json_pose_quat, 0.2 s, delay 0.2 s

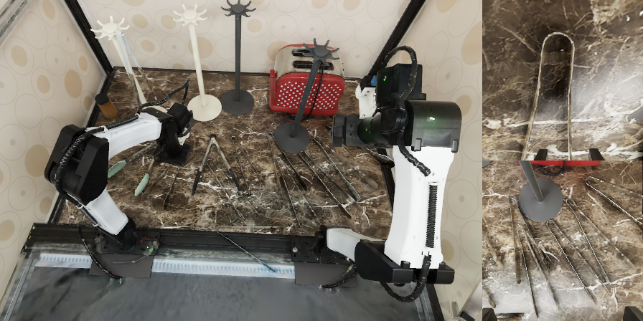R 212 -303 340, 49 1 -87, 2 -100 0, 91. L 270 181 45, 3 -1 -100, -22 -98 0, 28. Camera -158 -40 862, 48 0 -88, 4 -100 2
{"right": {"position": [0.212, -0.303, 0.340], "rotation": [0.003, -0.967, -0.008, -0.255], "gripper": 0.091}, "left": {"position": [0.270, 0.181, 0.045], "rotation": [0.003, 0.994, -0.110, 0.018], "gripper": 0.028}}

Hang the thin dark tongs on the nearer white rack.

{"left": {"position": [0.270, 0.180, 0.023], "rotation": [0.006, 0.995, -0.102, 0.021]}}
